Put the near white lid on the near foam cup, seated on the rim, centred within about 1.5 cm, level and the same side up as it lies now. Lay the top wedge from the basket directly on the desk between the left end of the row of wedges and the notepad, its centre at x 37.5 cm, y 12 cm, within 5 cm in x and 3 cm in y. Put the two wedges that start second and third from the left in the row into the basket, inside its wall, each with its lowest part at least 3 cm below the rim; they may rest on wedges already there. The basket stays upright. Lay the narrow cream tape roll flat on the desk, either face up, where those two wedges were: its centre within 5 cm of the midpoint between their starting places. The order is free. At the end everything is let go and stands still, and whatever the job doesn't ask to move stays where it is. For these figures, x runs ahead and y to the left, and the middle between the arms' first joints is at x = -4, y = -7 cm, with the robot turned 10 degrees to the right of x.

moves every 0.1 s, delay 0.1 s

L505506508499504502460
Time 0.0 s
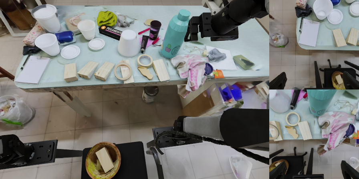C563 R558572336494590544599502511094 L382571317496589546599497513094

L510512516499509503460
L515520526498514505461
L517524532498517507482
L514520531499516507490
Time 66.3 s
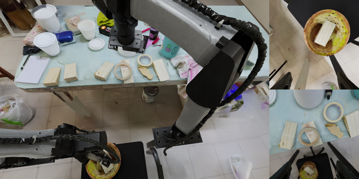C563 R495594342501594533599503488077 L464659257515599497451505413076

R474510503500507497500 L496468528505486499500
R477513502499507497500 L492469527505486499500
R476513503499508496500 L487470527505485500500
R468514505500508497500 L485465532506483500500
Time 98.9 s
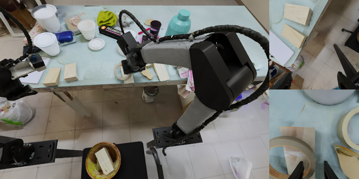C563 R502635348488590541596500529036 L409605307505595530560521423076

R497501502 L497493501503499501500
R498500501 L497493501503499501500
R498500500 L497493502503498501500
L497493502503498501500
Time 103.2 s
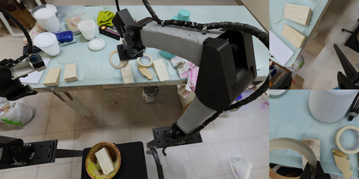C563 R493613355484589543595503530012 L409605307505595530560521423076

R473518488484500492500 L497493501503498501500
R473517491486502494500 L497493501503499501500
R470510496488502496500 L497493501503499501500
R460508501489502497500 L497493501503499501500
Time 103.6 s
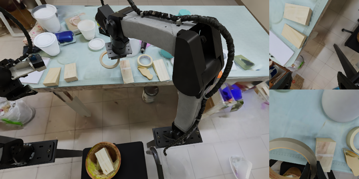C563 R483617354489594531595501530012 L409605307505595530560521423076

R466511498490501496500 L497493501503498501500
R473523494489501495500 L497493501503498501500
R477532492487502494500 L497493501503499501500
R474538495486502494500 L497493502503499501500
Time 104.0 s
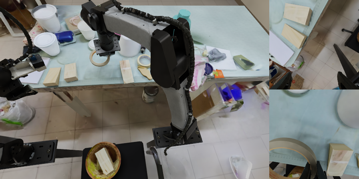C563 R473619356490596526595502530012 L409605307505595530560521423076

R479533494488501495500 L497493502503499501500
R489534490489501495500 L497493501503498501500
R497531488491501496500 L497493502503498501500
R497530492492501497500 L497493501503499501500
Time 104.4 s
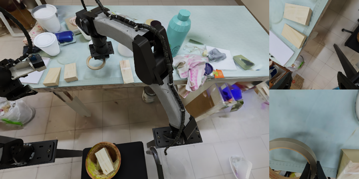C563 R467628357493598517596502529012 L409605307505595530560521423076

R496530494493500497500 L497493502503499501500
R496529495494500497500 L497493501503499501500
R496524496496500498500 L497493502503498501500
R496518497 L497493502503498501500
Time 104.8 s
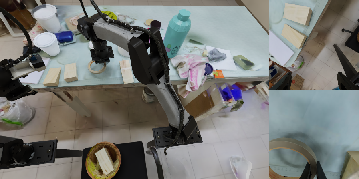C563 R467635356495599512596501529012 L409605307505595530560521423076

R496518498 L497493501503499501500
R498521496 L497493501503499501500
R499521495497501498500 L497493501503499501500
R499522495497501498500 L497493501503498501500
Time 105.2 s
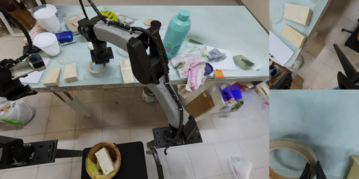C563 R466637356494599513596502529012 L409605307505595530560521423076

R499520495497501498500 L497493501503498501500
R499519495497501498500 L497493501503499501500
R500517494497500498500 L497493502503499501500
R500516494497500498500 L497493501503499501500
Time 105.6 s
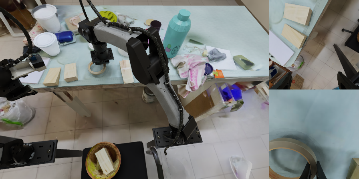C563 R466638357494599514596502529012 L409605307505595530560521423076

R500515493496500497500 L497493501503498501500
R500512495497500498500 L497493501503498501500
R500512495497501498500 L497493501503499501500
R500512495497501498500 L497493502503499501500
R500512495497500498500 L497493501503499501500
R500512495497500498500 L497493501503498501500
R500512495497500498500 L497493501503498501500
R500512495497501498500 L497493501503499501500
R500512495497501498500 L497493502503499501500
R500511495497500498500 L497493501503499501500
R500511495497500498500 L497493501503498501500
R500510495497500498500 L497493501503498501500
R500511495497500497500 L497493502503499501500
R500510495497500497500 L497493501503499501500
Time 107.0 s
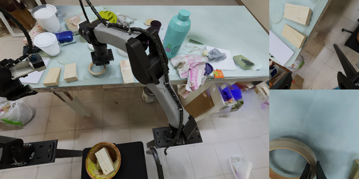C563 R466639356494599513596502529012 L409605307505595530560521423076

R500509496498500498500 L497493501503499501500
R500507496 L497493501503498501500
R499505496 L497493501503498501500
R499506496 L497493501503499501500
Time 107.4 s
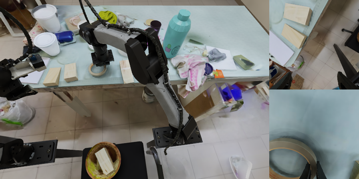C563 R466641356495599512596501529012 L409605307505595530560521423076

R499506496 L497493501503499501500
R499506496 L497493501503499501500
R499506496 L497493501503498501500
R499506496 L497493501503498501500
R499506496498500498529 L497493502503499501500
R500506496498500498529 L497493502503499501500
R499505496498500499517 L497493501503499501500
R499503496 L497493501503498501500
